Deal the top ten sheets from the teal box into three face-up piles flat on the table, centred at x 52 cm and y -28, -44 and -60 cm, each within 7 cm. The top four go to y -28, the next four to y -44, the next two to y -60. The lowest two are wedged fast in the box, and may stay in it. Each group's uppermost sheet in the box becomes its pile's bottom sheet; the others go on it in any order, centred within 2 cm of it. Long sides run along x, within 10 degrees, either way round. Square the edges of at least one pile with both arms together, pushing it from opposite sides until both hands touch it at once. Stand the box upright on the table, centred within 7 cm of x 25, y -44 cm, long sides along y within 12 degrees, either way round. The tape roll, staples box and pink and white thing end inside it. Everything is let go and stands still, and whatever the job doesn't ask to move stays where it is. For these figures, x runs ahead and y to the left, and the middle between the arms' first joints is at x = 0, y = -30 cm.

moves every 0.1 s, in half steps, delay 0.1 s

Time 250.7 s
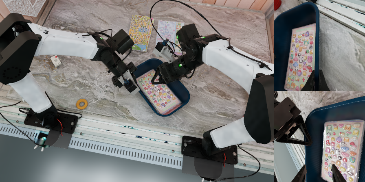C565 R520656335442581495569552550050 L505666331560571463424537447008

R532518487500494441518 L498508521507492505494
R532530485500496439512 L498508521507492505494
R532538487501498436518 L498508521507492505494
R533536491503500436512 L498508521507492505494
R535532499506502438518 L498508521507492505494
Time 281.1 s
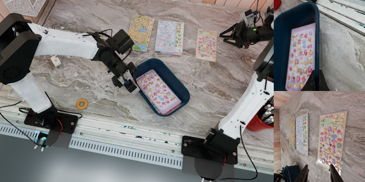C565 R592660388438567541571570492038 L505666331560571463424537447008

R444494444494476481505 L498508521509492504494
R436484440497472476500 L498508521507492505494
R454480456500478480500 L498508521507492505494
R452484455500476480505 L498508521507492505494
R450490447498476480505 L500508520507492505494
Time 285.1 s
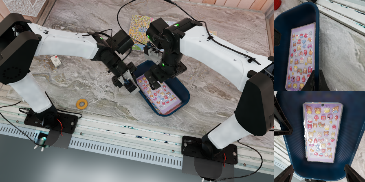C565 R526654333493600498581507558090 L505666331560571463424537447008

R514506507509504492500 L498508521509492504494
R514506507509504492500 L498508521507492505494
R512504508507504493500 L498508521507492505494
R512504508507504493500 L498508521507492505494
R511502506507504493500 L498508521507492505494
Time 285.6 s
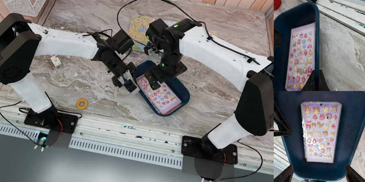C565 R526655333494600498581506558090 L505666331560571463424537447008

R511502506507504494500 L498508521507492505494
R512502508507502494500 L498508521507492505494
R511502506507502493500 L498508521507492505494
R511502506507502494500 L498508521507492505494
R511502506507502494500 L498508521507492505494
R511502506507502493500 L498508521507492505494
R511502506507502493500 L498508521507492505494
R511502506507502494500 L498508521507492505494
R512502508507502494500 L498508521507492505494
R511502506507502494500 L500508520507492505494
R511502506507502493500 L498508521507492505494
R511502506507504493500 L498508521507492505494
R511502506507504494500 L498508521507492505494
R511502506507502494500 L498508521507492505494
R511502506507502494500 L498508521507492505494
R511502506507502494500 L498508521507492505494
R511502506507502494500 L498508521507492505494
R512532510508502488500 L498508521507492505494
R513562512507502484500 L498508521507492505494
R511580512505502483500 L498508521507492505494
R505562515503502487500 L498508521507492505494
R501558516505502493500 L498508521507492505494
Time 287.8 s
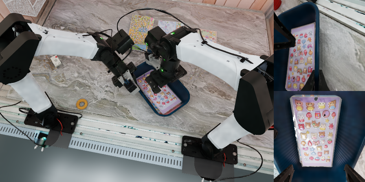C565 R528664332501600499582500558090 L505666331560571463424537447008

R499552515505502497500 L498508521507492505494
R500556510 L498508521507492505494
R500552510 L498508521507492505494
R500546510501502496500 L498508521507492505494
R500538510 L498508521507492505494
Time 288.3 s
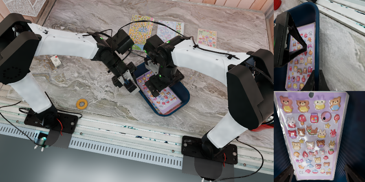C565 R528671333501600500582499558090 L505666331560571463424537447008

R502534508 L498508521507492505494
R505528505499502494500 L498508521507492505494
R505528503499502494500 L498508521507492505494
R505528503499502494500 L498508521507492505494
R504530501499502494500 L498508521507492505494
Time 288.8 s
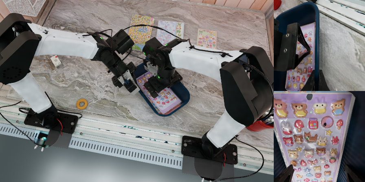C565 R528675334501600500582499558090 L505666331560571463424537447008

R506528499499502494500 L498508521507492505494
R506524499499502494500 L498508521507492505494
R508522498499502494500 L498508521507492505494
R508522498499502494500 L498508521507492505494
R508520498498502492500 L498508521507492505494
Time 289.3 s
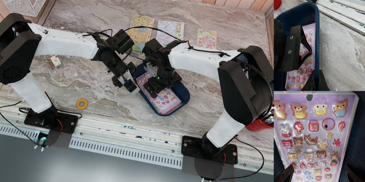C565 R527676334501600501582499558090 L505666331560571463424537447008

R508520498498500492500 L498508521507492505494
R508520498498500492500 L498508521507492505494
R508520498498500492500 L498508521507492505494
R508520498498502492500 L498508521507492505494
R508520498498502492500 L498508521507492505494
R508518498499502494500 L498508521507492505494
R508502498497500496500 L498508521507492505494
R510486500495500497500 L498508521507492505494
R510494500 L498508521507492505494
R504500501 L498508521507492505494
R502508502 L498508521507492505494
R502514502 L498508521507492505494
R502518502 L498508521507492505494
R504518499 L498508521507492505494
R504516499 L500508520507492503494
R504516499 L498508521507492505494
R504516499 L498508521507492505494
R504516499 L498508521507492505494
R504516499 L500508520507492505494
R504514499 L498508521507492505494
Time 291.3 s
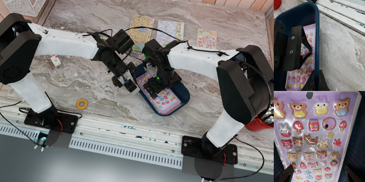C565 R527677334501600500582499558090 L505666331560571463424537447008

R506514499 L498508521507492503494
R506500499496500501500 L498508521507492505494
R506486501 L500508520507492505494
R506492499 L498508521507492505494
R504498501 L498508521507492505494
R504504501 L498508519507492505494
R502510502 L498508519507492505494
R504512501 L498508519507492503494
R506512499 L498508519507492503494
R506512499 L498508519507492505494
R506512499 L498508519507492505494
R506512499 L498508519507492505494
R506512499 L498508519507492503494
R506512499 L498508519507492503494
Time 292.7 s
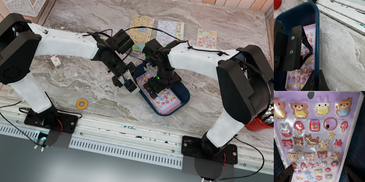C565 R527677334500600499582501558090 L506666331560571463424537446008

R506510499 L498508519507492505494
R506510499 L498508519507492505494
R501510494 L498508519507492503494
R494508491496500501500 L498508519507492503494
R491508487 L498508519507492505494
R491508487 L498508519507492505494
R489508486496502501496 L498508519507492505494
R486506482 L498508519507492503494
R483506479 L498508519507492503494
R486506480 L498508519507492503494
R486506482 L498508519507492505494
R488506482 L498508519507492505494
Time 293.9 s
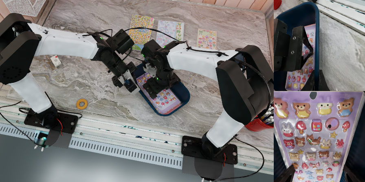C565 R526677334501600500582500557086 L506666331560571463424537446008

R488506482495500503500 L498508519507492505494
R488506482495498503500 L498508519507492503494
R488506482495498503500 L498508519507492503494
R488506482495498503500 L498508519507492503494
R488506482494498501500 L498508519507492505494
R485506479493498504500 L498508519507492505494
R483506477493498506500 L498508519507492505494
R480504473491498506500 L498508519507492503494
R480504471489500508500 L498508519507492503494
R480504471489500508500 L498508519507492503494
R480504473489500508500 L498508519507492505494
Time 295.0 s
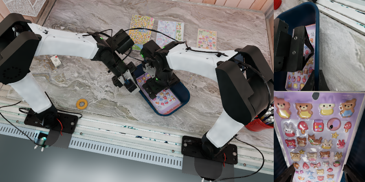C565 R526677333500600499582500557086 L506666331560571463424537446008

R483504475491498506500 L498508519507492505494
R483504475491498506500 L498508519507492505494
R483504475491498506500 L498508519507492503494
R483504475491498506500 L498508519507492503494
R483504475491498506500 L498508519507492505494
R483504475491498506500 L498508519507492505494
R482502473488498511495 L498508519507492505494
R482500471486498513495 L498508519507492503494
R479496470483498518491 L498508519507492503494
R479492468482498520494 L498508519507492505494
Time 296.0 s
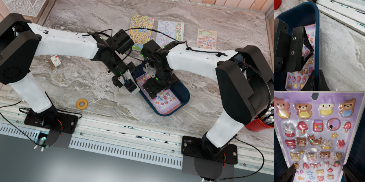C565 R526677333500600499583500556082 L506666331560571463424537446008

R477486466482498520494 L498508519507492505494
R475478466482496520500 L498508519507492503494
R473466469482496520493 L498508519507492505494
R473456469482496522494 L498508519507492505494
R473444467486496523491 L498508519507492503494
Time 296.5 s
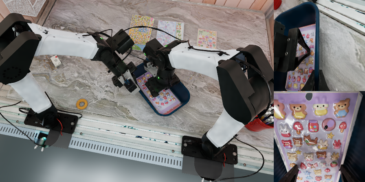C565 R527677334498600498583503556071 L506666331560571463424537446008

R468436466489496525493 L498508519507492503494
R465426466493498536488 L498508521507492505494
R469424478502500538491 L498508519507492503494
R474432485503502544487 L498508519507492503494
R480444484499504547491 L498508519507492503494
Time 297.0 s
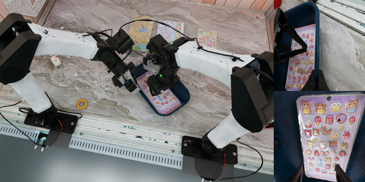C565 R523668330482598496581518556052 L506666331560571463424537446008

R483454489496506552487 L498508519507492505494
R479456496497506556492 L498508519507494503494
R474458501498506560490 L498508519507494503494
R471458506500506561494 L498508519507494503494
R474462512502508561490 L498508519507494503494
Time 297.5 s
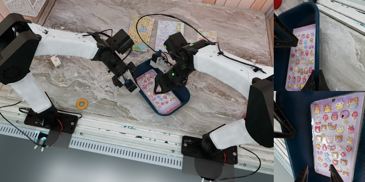C565 R523665329455589493578543546035 L506666331560571463424537446008

R475464517502508561493 L498508519507494503494
R478466521501504553489 L498508519507494503494
R480468521499500545492 L498508519507494503494
R479470515501496533500 L498508519507494503494
R483476506501494522500 L498508519507494503494
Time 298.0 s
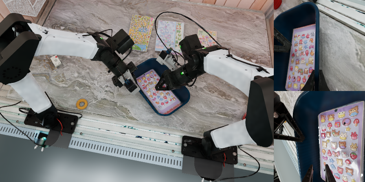C565 R522664331434575494568563539021 L506666331560571463424537446008

R484476503504494518500 L498508519507494503494
R487478505505496513500 L498508519507494503494
R491480504504498511500 L498508519507494503494
R491482504504498509500 L498508519507494505494
R493482504502498510500 L498508519507494503494
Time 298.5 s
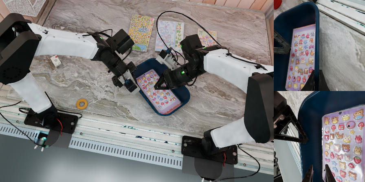C565 R521663331431573494565565540021 L506666331560571463424537446008

R492482502502498508500 L498508519507494503494
R492482502502498508500 L498508519507494503494
R492482502502498508500 L498508519507494503494
R492482502502498508500 L498508519507494503494
R492482502502498508500 L498508519507494503494
R492484502502498508500 L498508519507494503494
R492482502502498508500 L498508519507494503494
R494484501504498507500 L498508519507494503494
R495484503503498505500 L498508519507494503494
R495486503503498505500 L498508519507494503494
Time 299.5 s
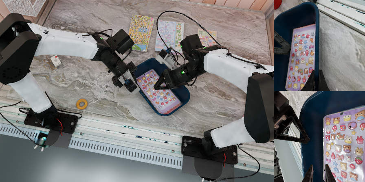C565 R521662331431572493564566540021 L506666331560571463424537446008

R495486503503498505500 L498508519507494503494
R495486503 L498508519507494503494
R495486503 L498508519507494503494
R495486503 L498508519507494503494
R496486503 L498508519507494503494
R497488505 L498508519507494505494
R499490504 L498508519507494503494
R499490504 L498508519507494503494
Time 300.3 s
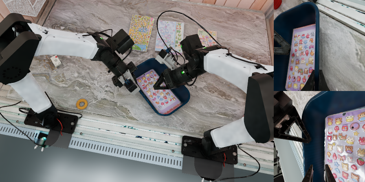C565 R520662331429570493562567541021 L506666331560571463424537446008

R499490504 L498508519507494503494
R503488505503498487512 L498508519507494503494
R510484508507494472512 L498508519507494503494
R514482509510490459520 L498508519507494503494
R519490504508488451513 L498508519507494503494
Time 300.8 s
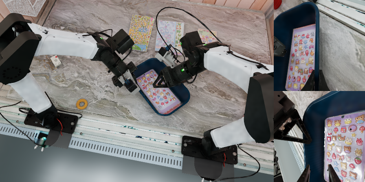C565 R520659334434575494565561545038 L506666331560571463424537446008

R525500495505488446519 L498508519507494503494
R531508494504490442513 L498508519507494505494
R533518493504492440519 L498508519507494503494
R533522493504494438513 L498508519507494503494
R534524495506496438519 L498508519507494503494
